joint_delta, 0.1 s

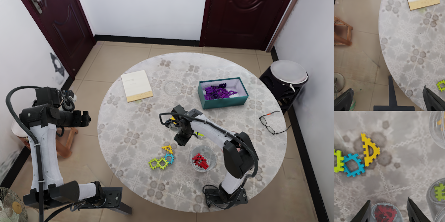R joints 35 99 75 -61 -3 -20, 264 -109 104, 4 11 -99, 82 -56 -3, 47. L joints 13 77 99 -85 7 10, 271 356 319, 47 -1 -88, 2 -100 3, 92. Camera -136 -34 980, 56 0 -83, -2 -100 -2

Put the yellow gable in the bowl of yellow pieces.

R551553543524516553499
